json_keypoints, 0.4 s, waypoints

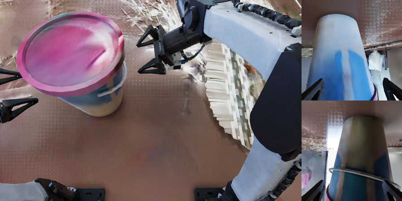R 384 25 171, -4 85 -52, -99 -9 -5, 93. L 278 331 172, 55 -64 -53, 79 62 7, 93. Camera 56 -2 555, 43 0 -90, 0 -100 0
{"right": {"points": [389.5, -77.8, 232.7, 440.5, 29.6, 173.7, 327.9, 19.9, 167.5]}, "left": {"points": [211.5, 408.3, 236.0, 322.0, 366.0, 176.0, 233.1, 296.4, 168.1]}}

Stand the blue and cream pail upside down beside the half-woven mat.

{"right": {"points": [390.5, -75.5, 204.1, 431.7, 41.6, 157.3, 319.8, 24.5, 153.1]}, "left": {"points": [200.9, 398.0, 213.0, 309.6, 349.7, 154.1, 219.6, 281.0, 153.2]}}
